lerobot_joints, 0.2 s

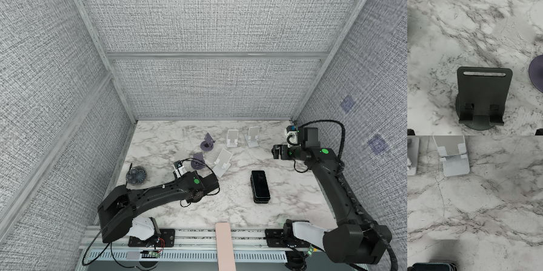R joints -2 69 65 -48 -3 -2, 325 -305 215, 63 2 -78, 2 -100 -1, 98. L joints -59 81 55 -65 -49 -92, 221 176 134, 64 40 -66, 52 -85 0, 90. Camera -127 67 876, 64 1 -77, 0 -100 -1
{"right_j1.pos": -1.6, "right_j2.pos": 68.9, "right_j3.pos": 65.4, "right_j4.pos": -47.7, "right_j5.pos": -2.8, "right_j6.pos": -1.8, "right_grip.pos": 99, "left_j1.pos": -59.4, "left_j2.pos": 81.4, "left_j3.pos": 54.9, "left_j4.pos": -65.1, "left_j5.pos": -48.6, "left_j6.pos": -91.7, "left_grip.pos": 91}

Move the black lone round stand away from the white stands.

{"right_j1.pos": -1.0, "right_j2.pos": 67.8, "right_j3.pos": 65.8, "right_j4.pos": -47.7, "right_j5.pos": -2.7, "right_j6.pos": -1.7, "right_grip.pos": 100, "left_j1.pos": -52.9, "left_j2.pos": 80.5, "left_j3.pos": 49.6, "left_j4.pos": -51.1, "left_j5.pos": -49.1, "left_j6.pos": -78.3, "left_grip.pos": 91}
